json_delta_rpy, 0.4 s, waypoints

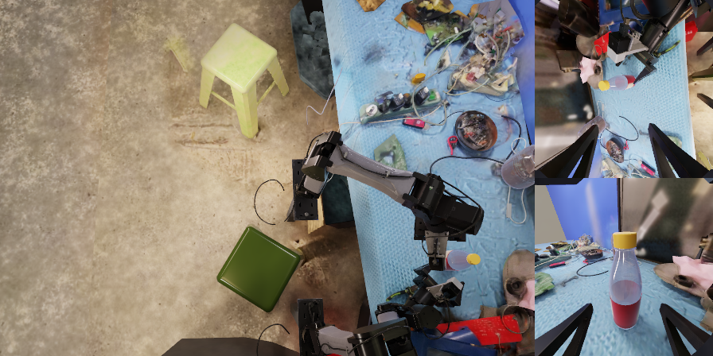R 399 -53 114, 76 64 -12, 65 -76 -1, 92. L 321 41 280, 46 -34 -82, -85 10 -52, 69. Camera -133 -22 1290, 1 22 -97, 100 -2 0

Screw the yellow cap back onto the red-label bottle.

{"right": {"position": {"x": -20.5, "y": -17.9, "z": 25.0}, "rotation": {"roll": -4.1, "pitch": 4.9, "yaw": 1.5}}, "left": {"position": {"x": 0.3, "y": -0.4, "z": -0.7}, "rotation": {"roll": -0.2, "pitch": 0.3, "yaw": 0.2}, "grip": 0.76}}
